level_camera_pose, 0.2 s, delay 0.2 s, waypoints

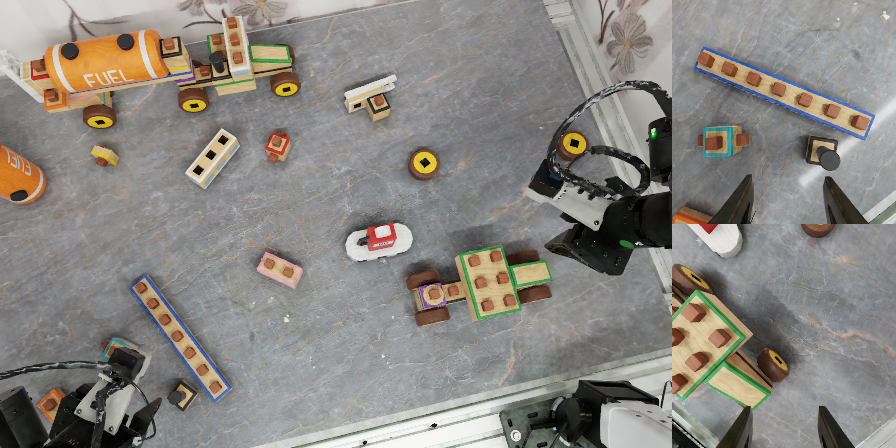R 304 617 159, -27 95 15, 53 1 85, 47. L -265 675 -54, 19 88 44, 89 4 -45, 51. Camera 759, 0 96 27, 100 0 0
R576654290473595515553501585047 L434669236519588544589504455051

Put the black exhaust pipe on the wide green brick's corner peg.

R577654297482593532581495559047 L441677233529587541581500441051
